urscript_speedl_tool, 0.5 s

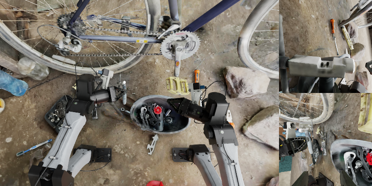R 144 671 176, -76 43 48, 52 86 5, 45. L -70 711 237, 82 46 34, 55 -81 -21, 18. Camera 910, 1 95 31, 100 -1 0

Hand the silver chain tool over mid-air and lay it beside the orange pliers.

speedl(in_tool([-0.053, -0.071, 0.057, 0.63, -0.20, 0.15]), a=5) # right
rq_move(119) # right
speedl(in_tool([-0.028, 0.087, 0.004, -0.57, -0.07, -0.35]), a=5) # left
rq_move(255) # left
